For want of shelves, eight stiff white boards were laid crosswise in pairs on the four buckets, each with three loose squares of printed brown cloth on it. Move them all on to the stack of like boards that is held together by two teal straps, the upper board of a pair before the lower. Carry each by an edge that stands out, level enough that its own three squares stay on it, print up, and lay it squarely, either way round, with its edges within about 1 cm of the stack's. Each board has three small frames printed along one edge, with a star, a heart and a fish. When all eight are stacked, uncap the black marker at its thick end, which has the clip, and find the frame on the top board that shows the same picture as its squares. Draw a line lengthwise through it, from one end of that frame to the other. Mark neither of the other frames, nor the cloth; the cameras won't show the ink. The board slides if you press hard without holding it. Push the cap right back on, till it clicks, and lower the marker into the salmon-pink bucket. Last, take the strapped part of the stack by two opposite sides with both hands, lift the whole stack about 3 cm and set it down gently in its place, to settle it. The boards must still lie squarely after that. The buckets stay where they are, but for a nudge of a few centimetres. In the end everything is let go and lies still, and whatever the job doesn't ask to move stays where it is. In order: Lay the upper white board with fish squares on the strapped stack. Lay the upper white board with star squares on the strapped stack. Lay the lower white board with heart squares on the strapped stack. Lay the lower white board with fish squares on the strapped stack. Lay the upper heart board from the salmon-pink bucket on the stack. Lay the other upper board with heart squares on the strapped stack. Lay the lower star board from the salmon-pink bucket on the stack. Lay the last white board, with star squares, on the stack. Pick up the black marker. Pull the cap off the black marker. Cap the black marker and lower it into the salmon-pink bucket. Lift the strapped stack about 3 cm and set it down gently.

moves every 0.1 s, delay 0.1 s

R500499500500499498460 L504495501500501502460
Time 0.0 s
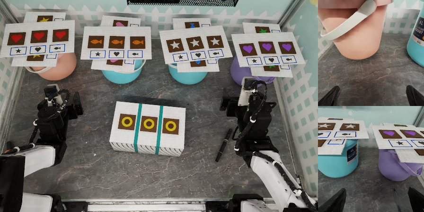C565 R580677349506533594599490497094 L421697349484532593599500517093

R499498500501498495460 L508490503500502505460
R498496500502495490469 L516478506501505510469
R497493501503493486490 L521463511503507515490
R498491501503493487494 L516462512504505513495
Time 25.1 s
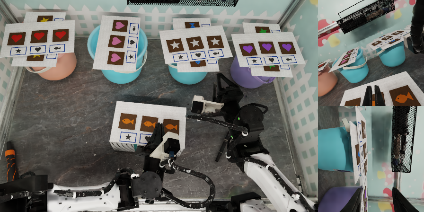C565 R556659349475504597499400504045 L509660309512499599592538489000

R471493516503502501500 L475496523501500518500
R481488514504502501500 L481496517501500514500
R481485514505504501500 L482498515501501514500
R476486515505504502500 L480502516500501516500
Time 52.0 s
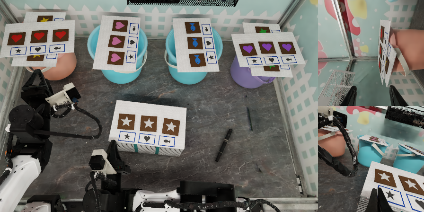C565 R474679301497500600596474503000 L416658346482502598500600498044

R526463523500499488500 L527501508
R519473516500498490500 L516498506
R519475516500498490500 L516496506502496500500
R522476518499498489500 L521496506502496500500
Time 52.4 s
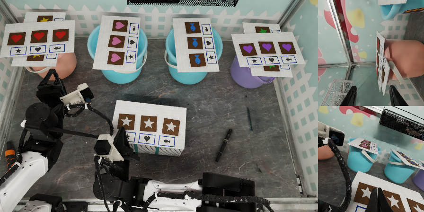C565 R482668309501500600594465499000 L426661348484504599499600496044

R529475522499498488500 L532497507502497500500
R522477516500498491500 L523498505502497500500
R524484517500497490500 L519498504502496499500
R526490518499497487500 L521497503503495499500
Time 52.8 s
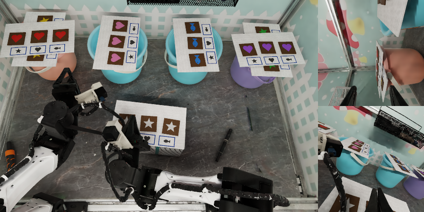C565 R490662316504500600589455497000 L437661350484504599498600495044

R532491521499497485500 L530497504503496499500
R525486516500498491500 L523498503502497499500
R526488515500497490500 L517498502502496499500
R527492515500497489500 L516497501503496499500
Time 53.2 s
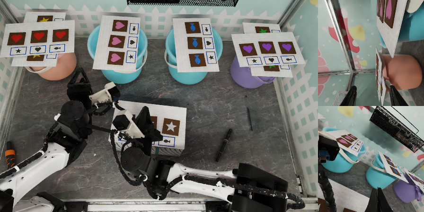C565 R500661323507501600582443495000 L447661351484504599498600496044

R534494518500497487500 L523498502502497499500
R527491515501497491500 L520499501
R526489513501497491500 L512499501502497499500
R528489513501496490500 L506499501502496499500
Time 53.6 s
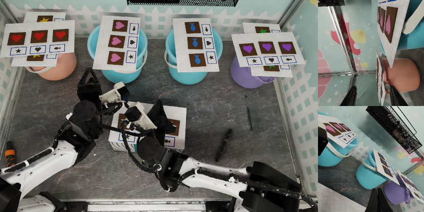C565 R510662329509502600574433495000 L454661351484503599498600496044

R534491515500497488500 L508500502501497499500
R527490512501497491500 L508500501
R526490511501496491500 L504499501
R527492510500496489500
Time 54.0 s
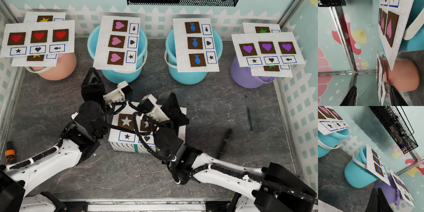C565 R521661335512502599564424494000 L456661351481502598498600498044

R534492512500496487500 L500501502
R527491509501497490500 L500501502
R526493507501496489500 L500501502
R527494507500496487500
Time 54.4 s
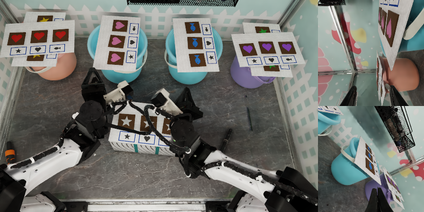C565 R532661340515503599555417494000 L456661351480502598498600497044

R534493509500496486500
R527490506501496490500
R525492504500495488500
R526495504499495486500
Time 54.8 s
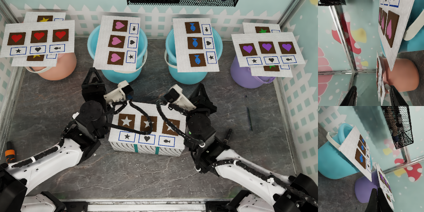C565 R544660344518503598544410495000 L456661351481502598499600498044

R533497506499496483500
R525497503500496487500
R522496502499495486500
R524494502499495486500
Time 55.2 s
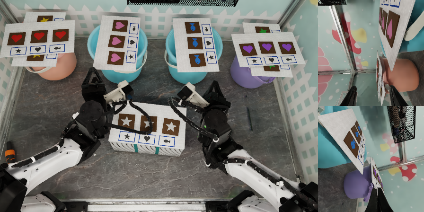C565 R555661347520504598531405497000 L456661351481502598499600498044

R531493502499496484500
R523495500500496488500
R515497499499494488500
R512497499499494488500
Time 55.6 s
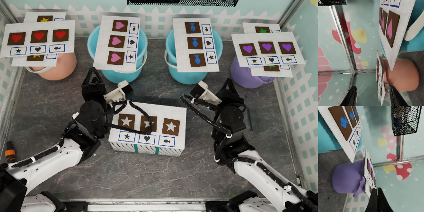C565 R567660349523503597519402499000 L456661351481502598499600498044

R515496498500495489500
R515495498500496490500
R509495497501495491500
R504495497501495493500
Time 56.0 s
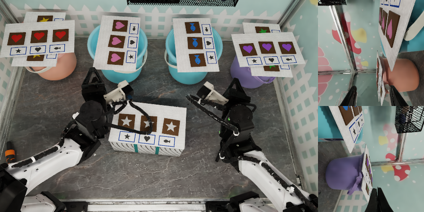C565 R573661350523504597510400502000 L456661351481502598499600498044

R502495496501495494500
R502494496502495495500
R503494496502496495500
R504494496502496495500
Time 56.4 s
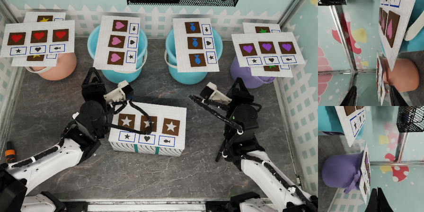C565 R575661350523504597505400503000 L456661351481502598499600498044

R503494496502496495500
R500494495502496497500
R497494495503496498500
R495494494503496498500
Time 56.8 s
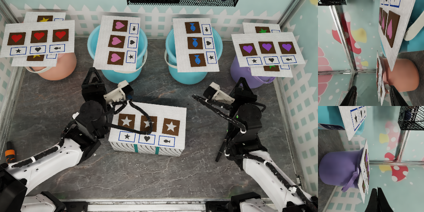C565 R578661351523505597501400504000 L456661351481502598499600498044

R496494495503496499500
R496494495503496499500
R496493495503496499500
R497493496503497499500
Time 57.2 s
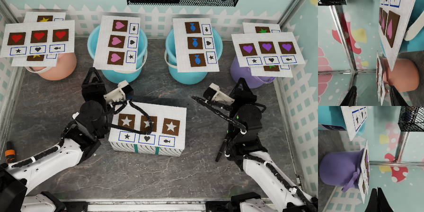C565 R578661350522505598500400505000 L456661351481502598499600498044

R498494498503498500500
R499496499
R500498499
hold
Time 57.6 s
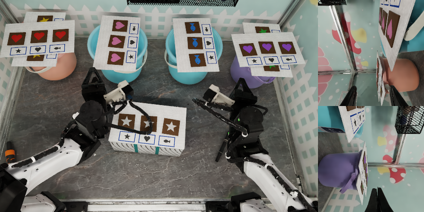C565 R577660350519502598500400503000 L456661351481502598499600498044

hold
hold
hold
hold
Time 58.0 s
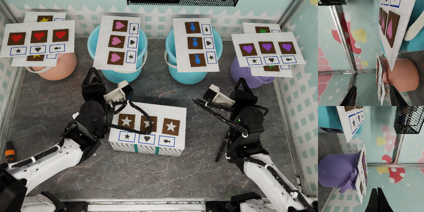C565 R577659349519502598500400502000 L456661351481502598499600498044

L501504502
L501508505
L502517511501499500500
L502519515503498499500
L500513513503498498500
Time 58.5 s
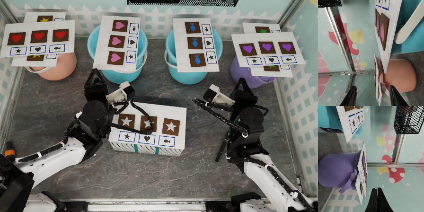C565 R577659349519502598500400502000 L457666353480504598497600496044

L498505513505498498500
L497497513506498497500
L497498514506498497500
L497500510503499498500
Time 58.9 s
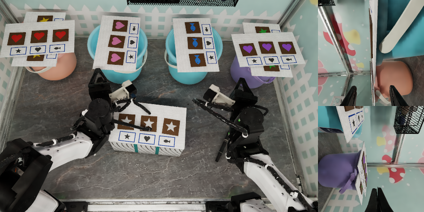C565 R577659349519502598500400502000 L458671358478503598498600497044

L497498509
L497495509
L497497510
L497500509
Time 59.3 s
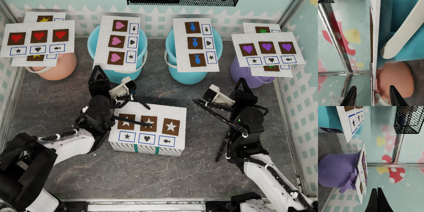C565 R577659349519502598500400502000 L457671361477501597499600498044

L498501507
L499499507
L499499507
L499499506
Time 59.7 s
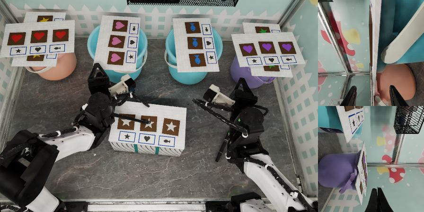C565 R577659349519502598500400502000 L456671363477501597499600499044

L499501503
hold
hold
hold
L499500501501500500460
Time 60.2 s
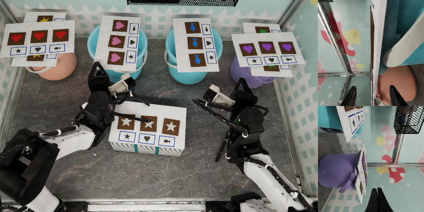C565 R577659349519502598500400502000 L456671364477501597499600499044

L499500501501500500460
L499500501501500500477
hold
hold
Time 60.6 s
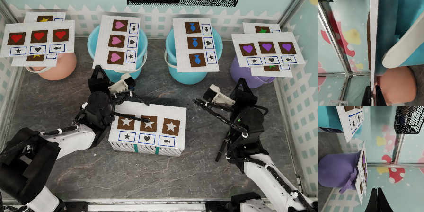C565 R577659349519502598500400502000 L456671364478501597499600499003

hold
hold
hold
hold
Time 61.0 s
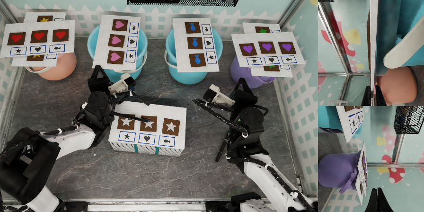C565 R577659349519502598500400502000 L456671364478500597500600500002

hold
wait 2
R502500500500497500500 L500495499
R504499499500494500500 L500489499
R507498496500488500500 L500477499500501499498
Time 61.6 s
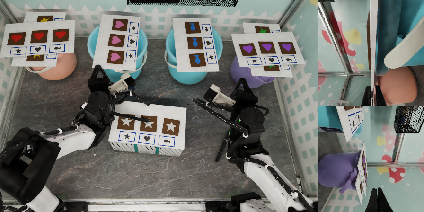C565 R578659349519502598500400502000 L456671364478500597499600500002

R506498495500482500500 L500464499501502499498
R501499495499480499500 L502453499503505498498
R494501496499480499500 L504452499503509498498
R487503498498484499500 L508466498501515500498
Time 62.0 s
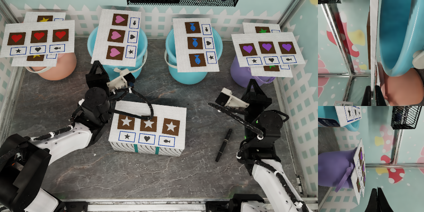C565 R585657347510500599501400500000 L456663364480499598500600501002

R486504500498489499500 L511480498500520501498
R489504501498493499500 L515491496499525502498
R493503501499496499500 L518497493499528502498
R496503501 L520500489499530503498
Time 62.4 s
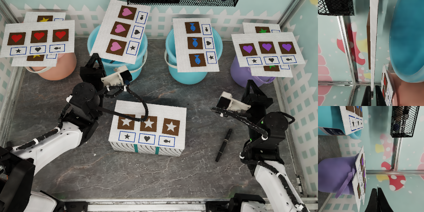C565 R582658347500501600501400501000 L458656365497497600501600503002

R497502501 L522499487499531502498
R498502501 L522497484500531502498
R499502500 L523497482500531502498
R499502500 L522497479500531502498
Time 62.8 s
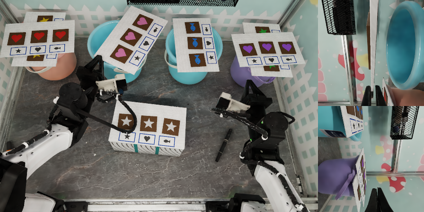C565 R582658347498501600501400501000 L461657364523497597500600503002

R500502501 L522498477500532502498
R500502501 L520498474499532502498
R500502500 L520499472499532502498
L519499469499532502498
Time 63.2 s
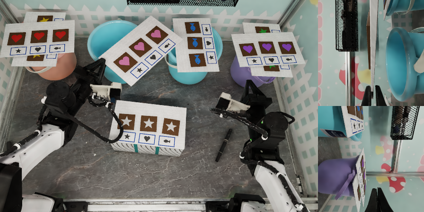C565 R582658347498501600500400501000 L464656360549497587500600503002

L518500467499532502498
L516500466499532502498
L515499464499531502498
L513500463499531502498
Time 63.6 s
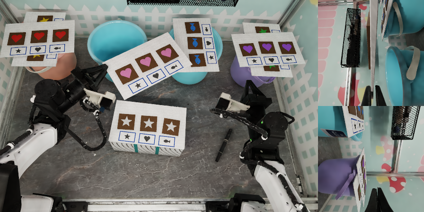C565 R582658347498501600500400501000 L467656353571497570500600504002

L512502463499531502498
L509511464498531502498
L508518466498530501498
L506518474497523501498
